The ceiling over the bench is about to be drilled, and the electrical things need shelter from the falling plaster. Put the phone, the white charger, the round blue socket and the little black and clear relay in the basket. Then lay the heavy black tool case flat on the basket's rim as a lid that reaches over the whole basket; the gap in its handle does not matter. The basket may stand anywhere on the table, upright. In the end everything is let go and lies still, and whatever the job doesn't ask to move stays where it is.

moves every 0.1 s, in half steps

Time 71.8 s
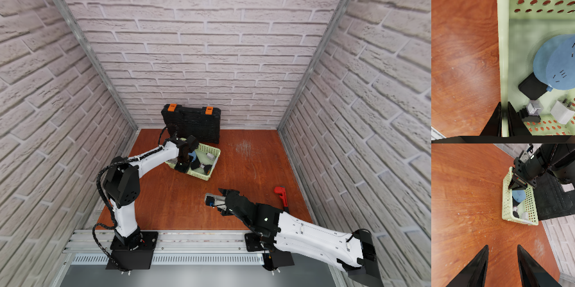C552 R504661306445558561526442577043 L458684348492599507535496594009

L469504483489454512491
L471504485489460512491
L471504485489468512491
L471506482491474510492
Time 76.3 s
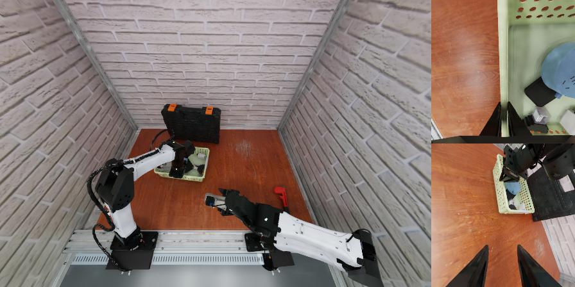C552 R504661306445558561526442577043 L449685340482598500513503599010

L524496495504498490491
L524496495504498490491
L525496496504498490491
L525496496504498490491
L525496496504498490491
L524496495504498490491
L525496496504498490491
L525496496504498490491
L525496496504498490491
L525496496504498490491
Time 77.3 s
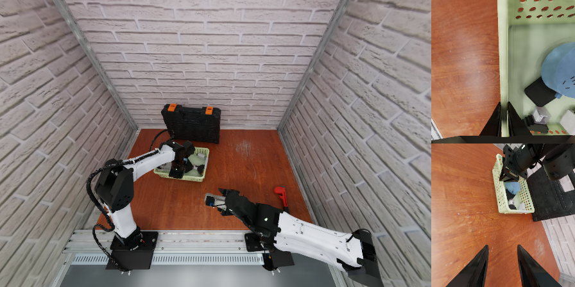C552 R504661306445558561526442577043 L449685339482598500512503599010

L524496497504500490491
L521496500504500490491
L521496503502502491491
L522496506502502491491
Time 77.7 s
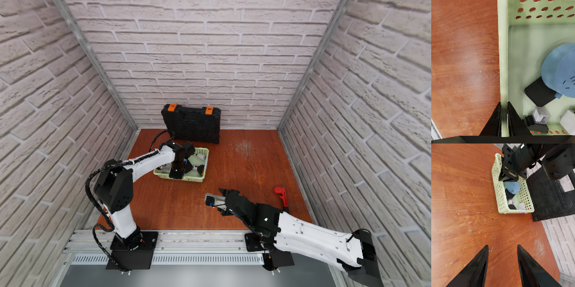C552 R504661306445558561526442577043 L449685338481598500510502599010

L520496505502502491491
L520496505502502491491
L519496506502502491491
L519496506502502491491
L517496508504502493491
L515496508504504493491
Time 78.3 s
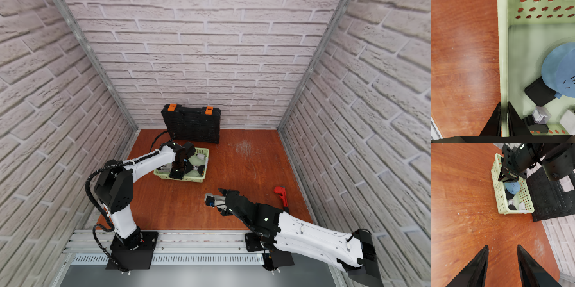C552 R504661306445558561526442577043 L450685338482598500510502600010

L513498509504504493491
L513498509504504493491
L513498509504504493491
L513498509504504493491
L512498508504504493491
L512498508504504493491
L510498509503504494491
L510498509503504494491
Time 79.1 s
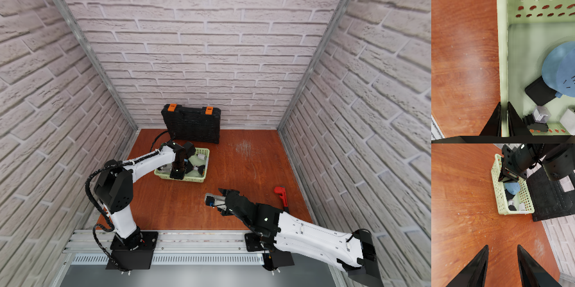C552 R504661306445558561526442577043 L450685338483599499510503599010

L508498510
L505498510
L501498511
L499498510
